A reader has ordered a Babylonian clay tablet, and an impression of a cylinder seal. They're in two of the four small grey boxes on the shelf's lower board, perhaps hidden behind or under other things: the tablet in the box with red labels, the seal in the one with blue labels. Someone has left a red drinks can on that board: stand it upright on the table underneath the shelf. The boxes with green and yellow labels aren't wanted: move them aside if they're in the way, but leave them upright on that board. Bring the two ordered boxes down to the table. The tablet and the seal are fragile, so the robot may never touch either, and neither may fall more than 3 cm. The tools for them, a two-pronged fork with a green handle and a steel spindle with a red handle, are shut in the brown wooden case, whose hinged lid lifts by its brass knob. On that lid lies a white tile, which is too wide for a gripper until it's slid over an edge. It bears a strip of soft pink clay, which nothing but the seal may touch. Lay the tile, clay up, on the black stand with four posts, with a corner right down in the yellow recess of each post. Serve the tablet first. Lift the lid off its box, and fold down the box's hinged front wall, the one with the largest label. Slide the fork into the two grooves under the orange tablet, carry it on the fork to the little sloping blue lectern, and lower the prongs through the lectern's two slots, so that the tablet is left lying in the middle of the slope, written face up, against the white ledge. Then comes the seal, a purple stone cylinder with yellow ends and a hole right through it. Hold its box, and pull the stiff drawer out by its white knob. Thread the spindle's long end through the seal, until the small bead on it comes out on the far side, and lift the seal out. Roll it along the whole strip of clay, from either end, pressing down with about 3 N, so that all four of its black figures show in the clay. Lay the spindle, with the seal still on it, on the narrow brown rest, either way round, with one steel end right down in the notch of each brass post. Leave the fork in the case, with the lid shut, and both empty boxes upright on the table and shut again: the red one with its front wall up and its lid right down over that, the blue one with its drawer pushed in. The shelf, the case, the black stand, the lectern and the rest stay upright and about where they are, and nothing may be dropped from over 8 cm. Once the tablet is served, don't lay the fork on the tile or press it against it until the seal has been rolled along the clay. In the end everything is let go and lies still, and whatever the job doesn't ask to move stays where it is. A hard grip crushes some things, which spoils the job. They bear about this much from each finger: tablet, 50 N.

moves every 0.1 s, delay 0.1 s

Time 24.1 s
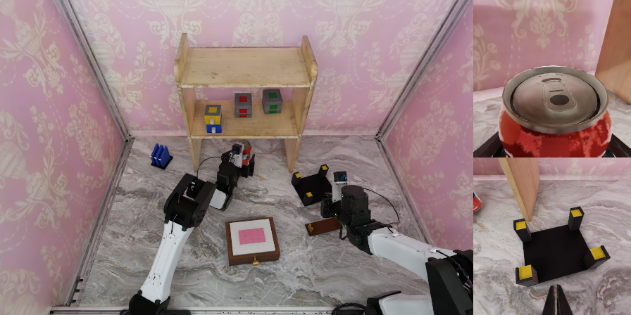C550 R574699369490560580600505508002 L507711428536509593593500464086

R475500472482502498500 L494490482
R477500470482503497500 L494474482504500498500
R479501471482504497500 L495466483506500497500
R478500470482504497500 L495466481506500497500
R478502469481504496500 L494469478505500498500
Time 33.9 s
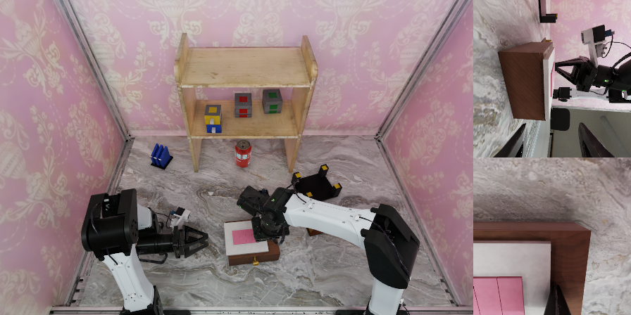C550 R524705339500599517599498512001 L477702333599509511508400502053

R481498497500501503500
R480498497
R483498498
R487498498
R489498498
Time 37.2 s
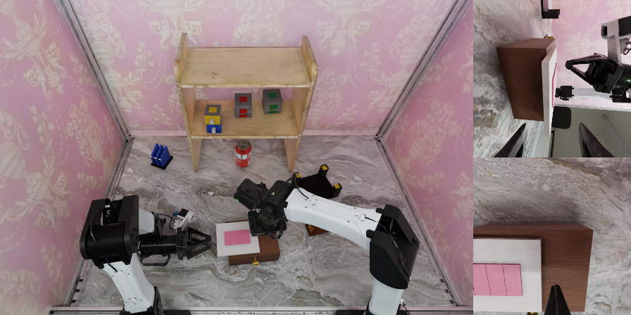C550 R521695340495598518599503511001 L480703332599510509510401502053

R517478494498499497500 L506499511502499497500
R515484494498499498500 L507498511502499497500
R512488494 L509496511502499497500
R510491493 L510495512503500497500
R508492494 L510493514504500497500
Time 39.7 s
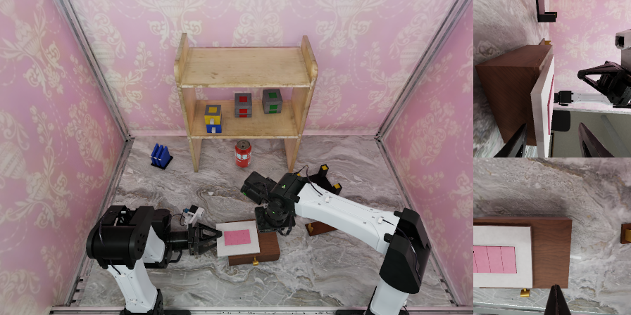C550 R526689339497599516599501512001 L488703336599508510508400501034

L500501500500500500466
L500499500500500500486
L500499500500500500494
L500499500500500500494
L500499500500500500494
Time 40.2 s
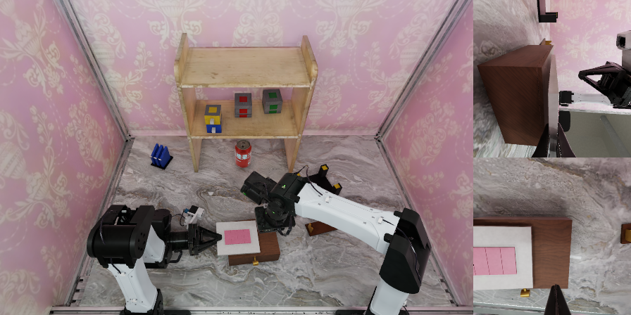C550 R526689339497599516599501512001 L488703336599508510508400501007

hold
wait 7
L500496500
L500493500
L500490500
L500488500
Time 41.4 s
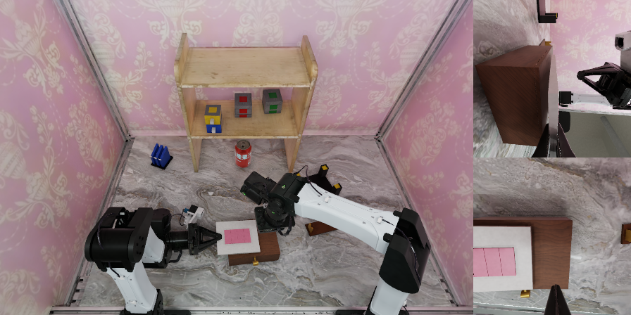C550 R526689339497599516599501512001 L488702336599509511509400501007

L500488500
R500500500500500500505 L500488500
L500492501
L500496501
L500498502
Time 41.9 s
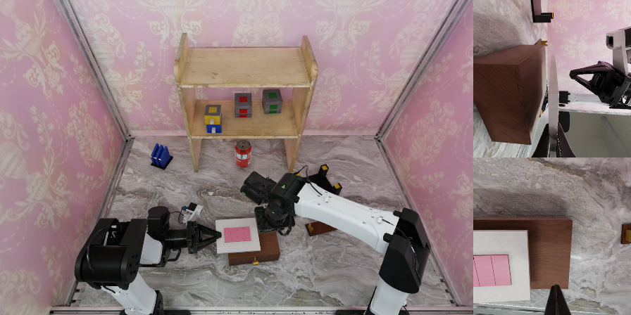C550 R526689339497599516599501512001 L488698335599509511509400502007

L500498502
L500497502
L500497503
L500497502
L500498501
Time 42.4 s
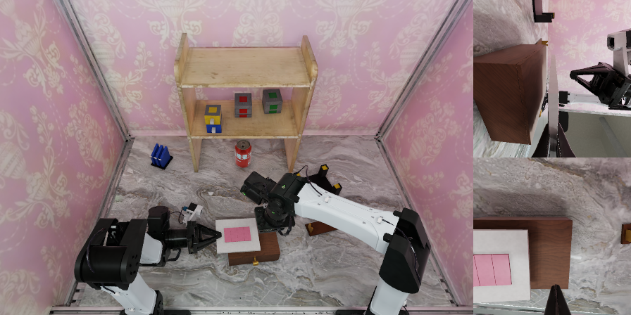C550 R526689339497599516599501512001 L488698336599509511509400503007

hold
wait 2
R507501504504499502500 L508490508503500500494
R513502508508497503500 L515481516505499500494
R522501512512495505500 L525476523505498500494
R525490519518494509500 L529474529503496500494
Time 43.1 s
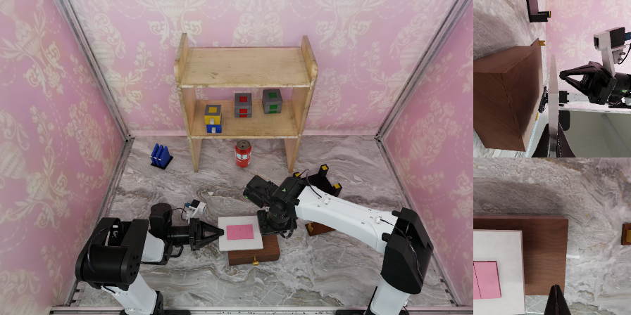C550 R531695338498599516599499513001 L492694338599508508508400498007

R520484521519493511500 L526478528501494500494
R520484523521492511500 L527484530499492500494
R520488524522491510500 L529490530497491500494
R520491522520491508500 L528494529497491500494
R522489524521491509500 L529497531496490500494
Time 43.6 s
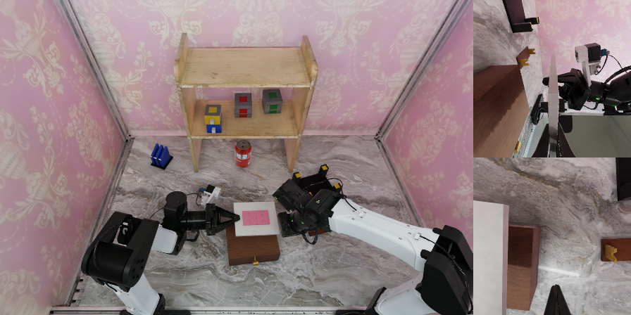C550 R544697342488594532598506520001 L505687346599508509508400495007

R523487527524490510500 L531497533496490500494
R518487523521490509500 L526498529497491500494
R517485523521489509500 L527498530497491501494
R516485525523487510500 L528500531497490501494
R514487520520488510500 L526502529496491501494
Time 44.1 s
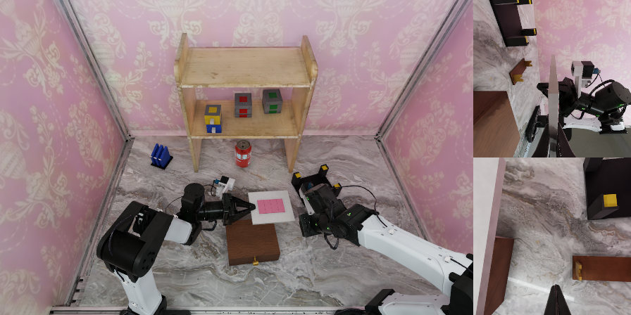C550 R557699348479586547596508528001 L517685354599508513509401496007

R516486520521488509500 L528504529496491501494
R514482523523486510500 L529504531495491502494
R512483520522487509500 L528503529496491502494
R516483521523486509500 L530503530496492501494
R515481522525485509500 L531505531496491501494
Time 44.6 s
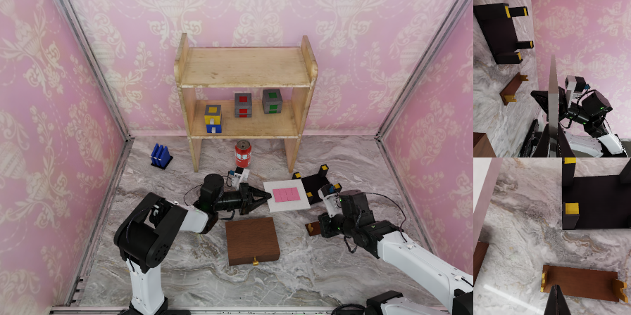C550 R570702352469575558593510535001 L529683363598509517510401496007

R513481520524485508500 L528507530495492502494
R514481519525484507500 L530507530496491502494
R515481520526483507500 L531506531496491502494
R514484518524484506500 L529507529497492501494
R515484517524484506500 L530509529496492501494
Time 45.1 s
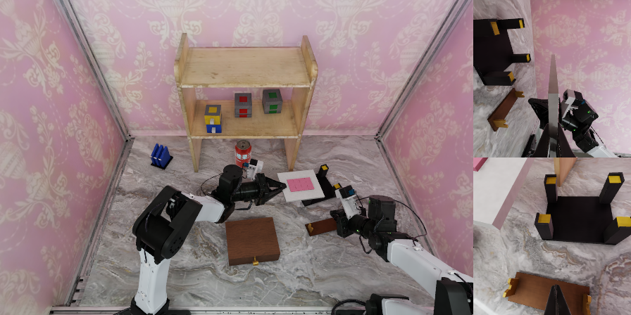C550 R583705358459561568589512543001 L542683372597511521511401498007

R516482518526482506500 L530510530496491501494
R514482516525484505500 L528509528496492501494
R515483514524484505500 L529510528496492502494
R511481512524484504500 L528512527496492502494
R511482511522485504500 L527513526496492502494
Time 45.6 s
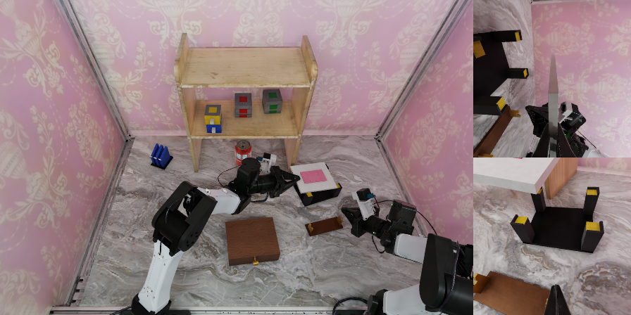C550 R592707362447545572583512554001 L554684380596512524513401499007

R510479512520488502500 L522517522496492502494
R506476513519489501500 L517520519495493502494
R504477511517490500500 L514519517496493502494
R503481509514492500500 L511517515496494502494
R503484507512493500500 L510513513497494501494
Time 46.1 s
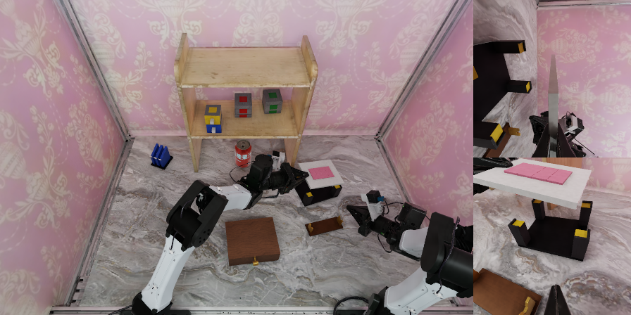C550 R597706364441534573579507561001 L562689386595516527516401503007

R501484506510494500500 L507509510498495500494
R500485506509495500500 L505509508498495500494
R499485505508496500500 L504511507499496500494
R499487505507496500500 L504513508499496499494
R499488504506497500500 L504514508499496499494
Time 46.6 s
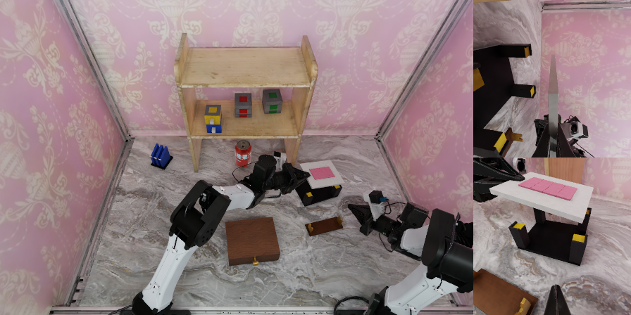C550 R597705365439531573578505563001 L563692387594518528517402504007

R499488504505497500500 L504511508499496499494
R500490503504498500500 L504505507500496498494
R500492503503498500500 L504500507501496498494
R500495501 L503498507501496498494
R500497500 L503499507501496498494
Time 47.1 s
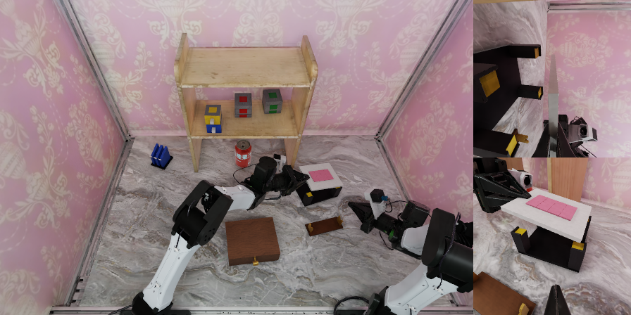C550 R597703366437527572576503565001 L563695387594519528518402506007

L503499506501496498494
L503500505501497498494
L501500504501498498494
L500499503
L500498502
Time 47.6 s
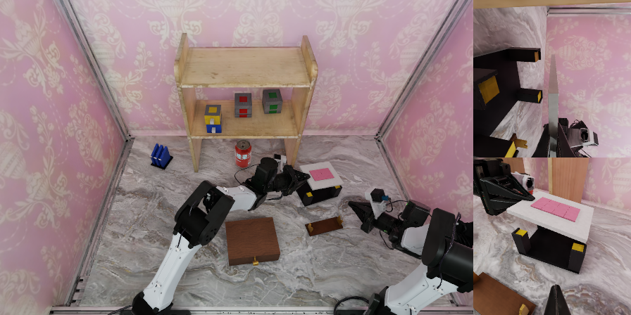C550 R597703366437527572576503565001 L564696388594518530517402506007

L500497501
L500498500
hold
hold
hold
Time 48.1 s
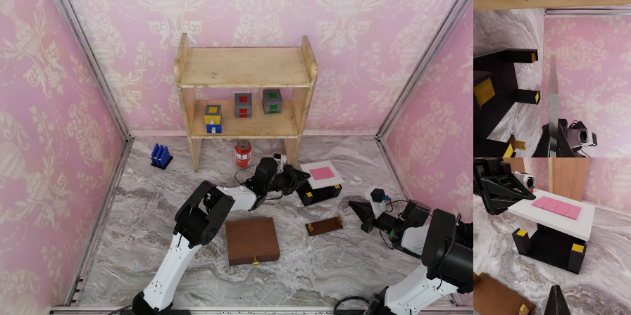C550 R597702366437527572576502565001 L564695388594516531516401505007

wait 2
L497505501502499501494
L495508501503499502494
L493511502504499502494
L493513501504499503494
L493517500503499503494
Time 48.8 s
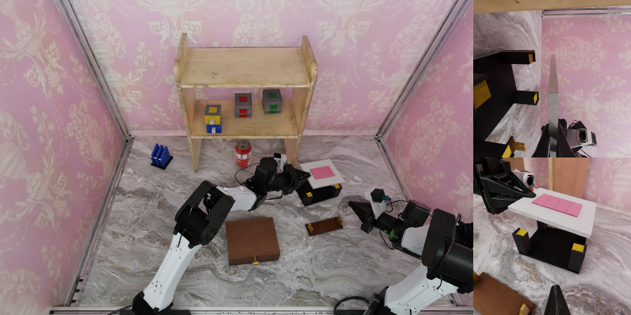C550 R597702366437527572576502565001 L564694389594515531515401503007

L494520499503499503494
L494521499502499503494
L494520499502500503494
L494516499501500503494
L495512499
